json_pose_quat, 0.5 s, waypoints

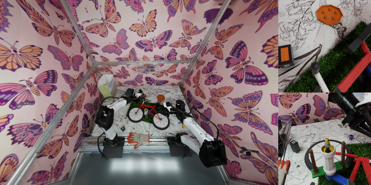R 218 -119 225, 18 97 -17, 98 -19 -6, 34. L 391 36 165, 38 -73 -57, -86 -50 8, 16. Camera -116 49 883, 64 1 -77, 0 -100 -2
{"right": {"position": [0.218, -0.119, 0.225], "rotation": [0.426, -0.603, -0.472, -0.482], "gripper": 0.034}, "left": {"position": [0.391, 0.036, 0.165], "rotation": [0.262, 0.777, -0.424, 0.384], "gripper": 0.016}}

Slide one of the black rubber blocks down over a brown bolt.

{"right": {"position": [0.178, -0.144, 0.240], "rotation": [0.379, -0.631, -0.464, -0.493], "gripper": 0.033}, "left": {"position": [0.471, 0.036, 0.145], "rotation": [0.166, 0.847, -0.357, 0.357], "gripper": 0.017}}
